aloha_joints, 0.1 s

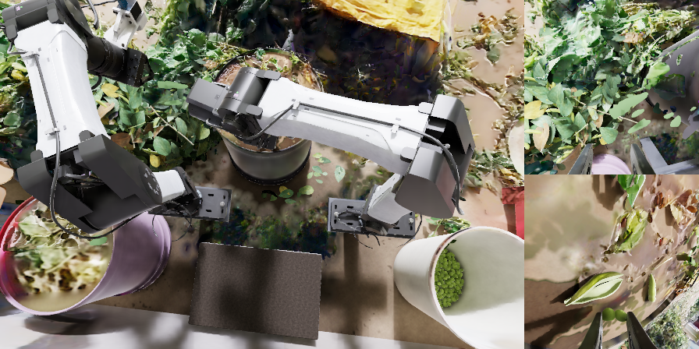R joints 70 96 81 -74 29 -10, 179 30 351, 46 -15 -88, 87 -13 47, 24. L joints 30 74 71 -71 15 43, 249 319 389, 35 -10 -93, -27 -96 0, 36. Camera -83 -1 923, 23 7 -97, 9 -99 -5
[0.517, 1.299, 1.241, -1.243, 0.265, 0.743, 0.38, 1.229, 1.683, 1.418, -1.293, 0.502, -0.181, 0.25]

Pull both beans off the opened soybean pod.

[0.517, 1.299, 1.241, -1.243, 0.265, 0.743, 0.38, 1.129, 1.619, 1.433, -1.325, 0.293, -0.299, 0.22]
